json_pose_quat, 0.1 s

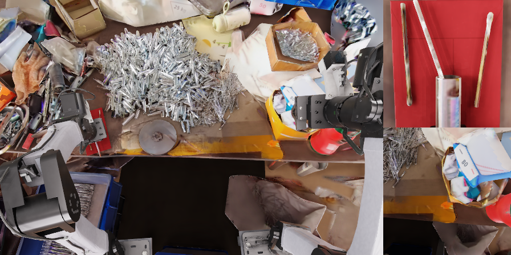R 278 -285 316, 48 -2 -88, -2 -100 2, 92. L 378 319 17, 31 10 -94, 27 -96 -2, 17. Camera 34 10 841, 39 -2 -92, -7 -100 0
{"right": {"position": [0.278, -0.285, 0.316], "rotation": [0.010, 0.969, -0.007, 0.245], "gripper": 0.092}, "left": {"position": [0.378, 0.319, 0.017], "rotation": [0.031, -0.977, -0.130, -0.164], "gripper": 0.017}}

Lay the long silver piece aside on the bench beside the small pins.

{"left": {"position": [0.376, 0.314, 0.032], "rotation": [0.021, -0.980, -0.127, -0.152], "gripper": 0.000}}
